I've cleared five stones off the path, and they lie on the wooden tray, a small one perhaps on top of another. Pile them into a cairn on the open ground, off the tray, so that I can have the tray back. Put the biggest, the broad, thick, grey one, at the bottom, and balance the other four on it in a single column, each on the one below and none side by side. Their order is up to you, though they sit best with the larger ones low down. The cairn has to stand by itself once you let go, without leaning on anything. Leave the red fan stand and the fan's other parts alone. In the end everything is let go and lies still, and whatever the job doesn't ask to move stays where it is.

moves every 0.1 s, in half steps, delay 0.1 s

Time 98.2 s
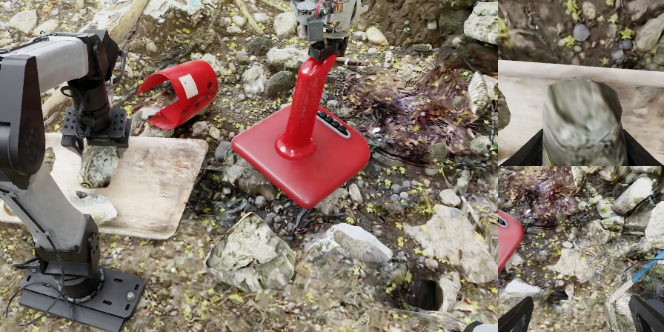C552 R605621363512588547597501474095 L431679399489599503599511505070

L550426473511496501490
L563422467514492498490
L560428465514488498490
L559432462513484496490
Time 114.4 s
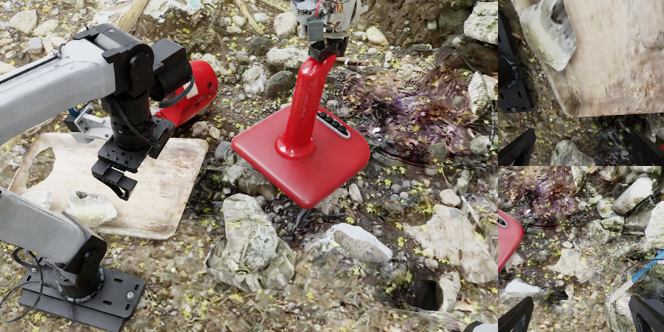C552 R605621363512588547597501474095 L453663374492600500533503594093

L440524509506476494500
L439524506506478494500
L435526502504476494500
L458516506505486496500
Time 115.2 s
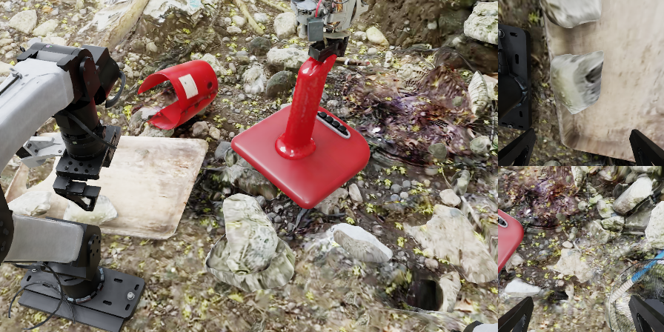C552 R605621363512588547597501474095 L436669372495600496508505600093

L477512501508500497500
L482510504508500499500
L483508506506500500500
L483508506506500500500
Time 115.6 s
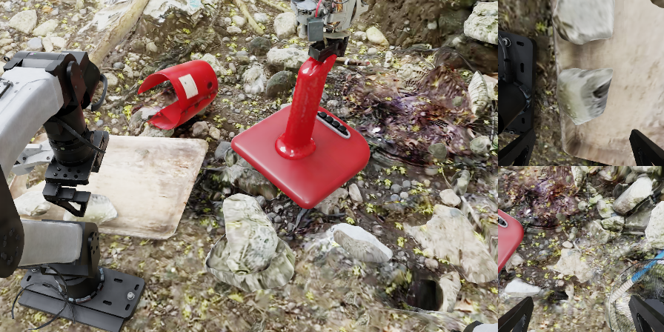C552 R605621363512588547597501474095 L432671371496600496506505600093

L482510504506498500500
L484510503506500500500
L489508506506502500500
L494504508508502499500
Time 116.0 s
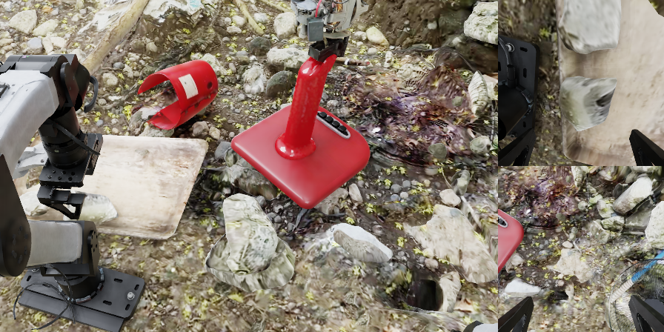C552 R605621363512588547597501474095 L430672370496600495504505600093

L497504509508502499500
L497504509508502499500
L496504508508500499500
L498502507506500500500
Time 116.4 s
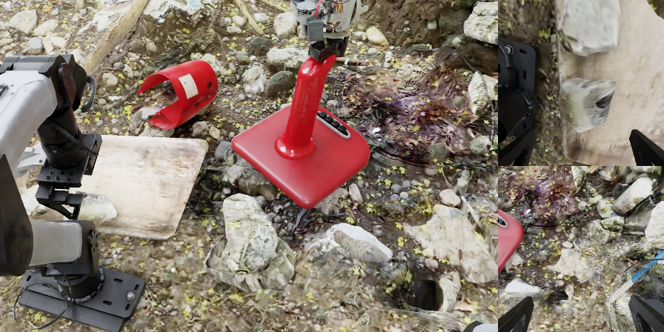C552 R605621363512588547597501474095 L430672371496600495505505600093

L498502507506500500500
L499502509507500502500
L499502509507500502500
L499502509506500500500
L498502507506500500500
L498502507507500502500
L499502509507500502500
L496520508509502503500
L492536509512504504500
L492536509512504504500
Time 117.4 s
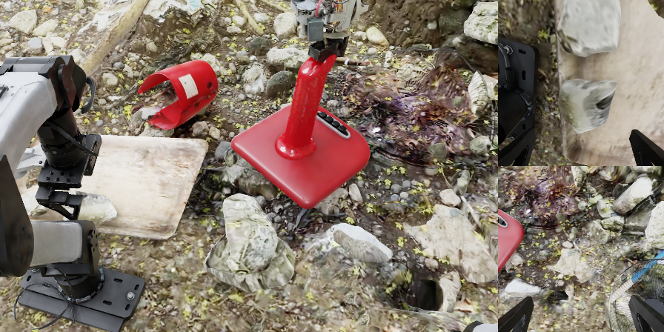C552 R605621363512588547597501474095 L430674370496600495505505600093

L490532516514504504500
L490526522514504504500
L491528518512504504500
L491524518512502504500
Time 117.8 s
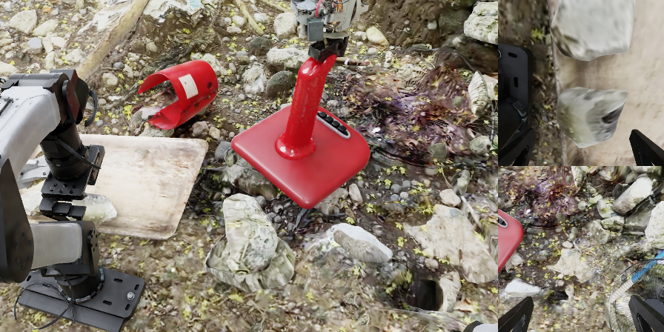C552 R605621363512588547597501474095 L430679370496600496507504600093

L491516518512500504500
L491514518512500504500
L490516516510500505500
L491520511508500506500
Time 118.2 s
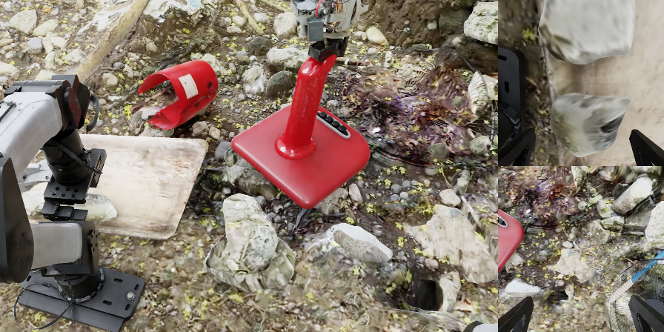C552 R605621363512588547597501474095 L430681370496600498507503600093

L489522512508500504500
L490516514508500504500
L490510514508500504500
L492504513508502506500
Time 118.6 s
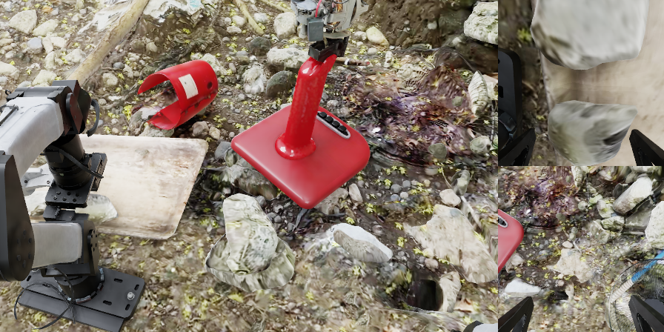C552 R605621363512588547597501474095 L429683370496600498507502600093

L493504511508500504500
L492504509508500504500
L492504509508500504500
L492504509508500504500
L492502509508500504500
L492502509508500504500
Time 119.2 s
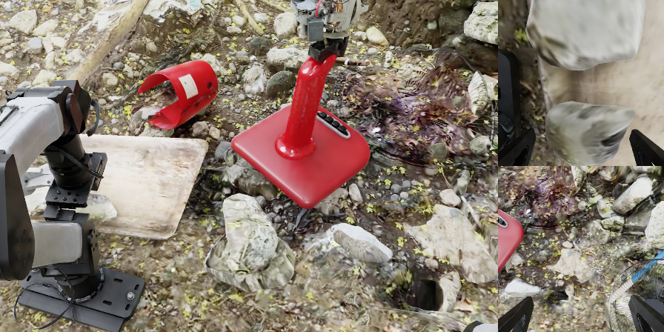C552 R605621363512588547597501474095 L429684371496600498507502600093

L492502509506500504500
L492502509506500504500
L492502507506500504500
L494502506
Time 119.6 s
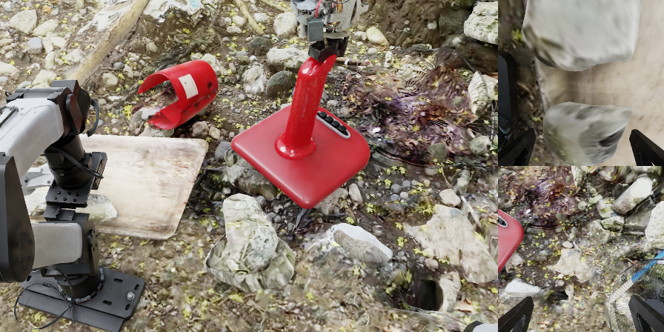C552 R605621363512588547597501474095 L429684371496600500507501600093

L494502506
L494502506
L494502506
L494502506
L493502504
L495500504
L495500504
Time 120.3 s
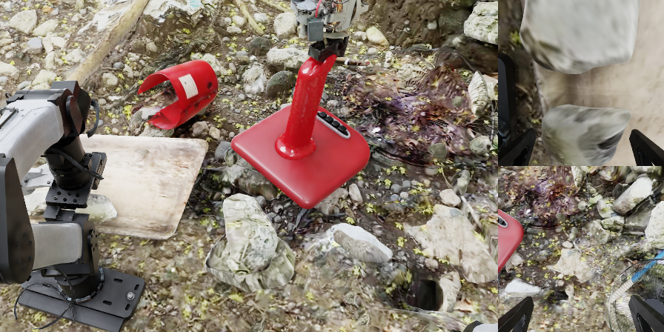C552 R605621363512588547597501474095 L429684371495600501507500600093

L497500503
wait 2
L499500503501500502495
L499500503501500502495
L499500503500500500490
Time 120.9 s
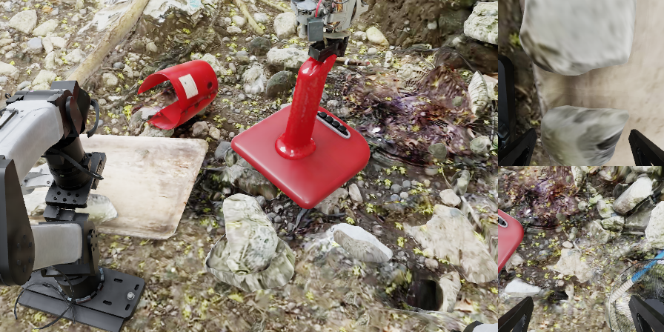C552 R605621363512588547597501474095 L429684371495600501507499600089

L498500501500500500490
L498500501500500500490
L499500503500500500490
L499500503500500500490
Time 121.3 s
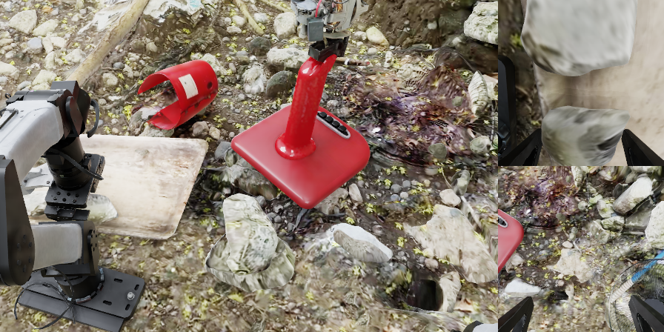C552 R605621363512588547597501474095 L429684371494600500507500600074

L500500506502500499490
L501500508503500501490
L501500508503500501495
L501500508503500501495
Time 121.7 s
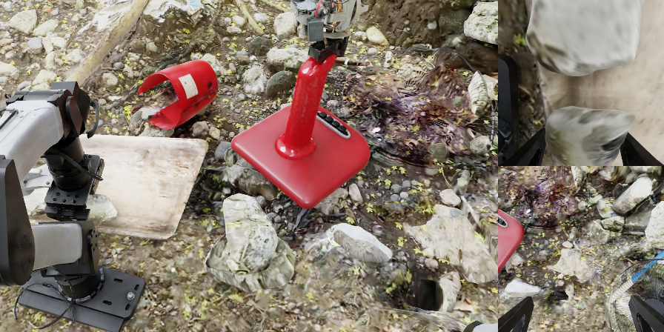C552 R605621363512588547597501474095 L429684371494600500507500600071

L498500507503500501495
L498500507503500501505
L498500507
L498500507
L498500507
L498500507
L498500507
L498500507
L498500507
L499500504
L499500504
L499500504
L497500505
L497500505
L499500504
L499500504
L499500504
L497500505
L497484505
L498470507
L514456510504506499500
L532444513504510499500
